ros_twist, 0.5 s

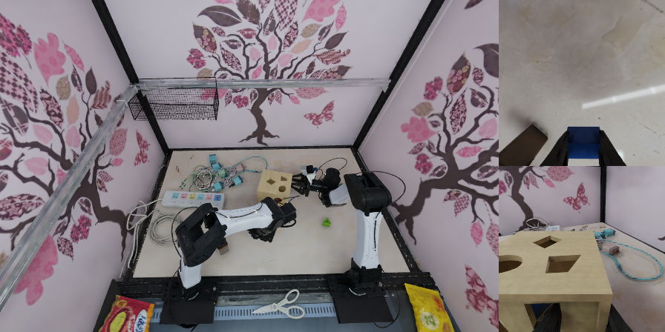R 422 -116 108, 26 96 -4, 96 -26 -7, 40. L 191 54 75, 21 21 -95, -39 -88 -28, 28. Camera -139 85 884, 65 -1 -76, -2 -100 -1

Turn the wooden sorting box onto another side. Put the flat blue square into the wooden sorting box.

right_twist: {linear: {x: -0.006, y: 0.006, z: 0.095}, angular: {x: -0.61, y: 0.01, z: 0.15}}
right_gripper: {position: 0.000}
left_twist: {linear: {x: 0.062, y: 0.123, z: 0.030}, angular: {x: -0.01, y: -0.44, z: 0.53}}
left_gripper: {position: 0.000}
